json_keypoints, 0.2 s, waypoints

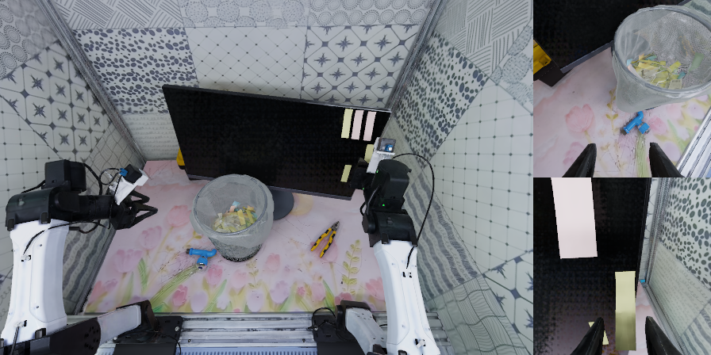R 352 -357 391, 95 -19 -25, -20 -98 -1, 36. L 247 255 345, 48 -55 -69, -75 -66 1, 45. Camera -103 -76 888, 63 1 -77, 0 -100 -2
{"right": {"points": [237.9, -333.4, 420.6, 357.5, -329.2, 391.4, 346.2, -384.2, 391.0]}, "left": {"points": [189.8, 320.4, 427.7, 222.9, 233.0, 345.7, 271.5, 276.1, 345.0]}}

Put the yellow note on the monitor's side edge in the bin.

{"right": {"points": [247.2, -335.6, 410.1, 366.1, -331.6, 378.2, 355.0, -385.8, 378.1]}, "left": {"points": [190.0, 320.4, 427.7, 223.0, 233.0, 345.8, 271.7, 276.2, 345.1]}}
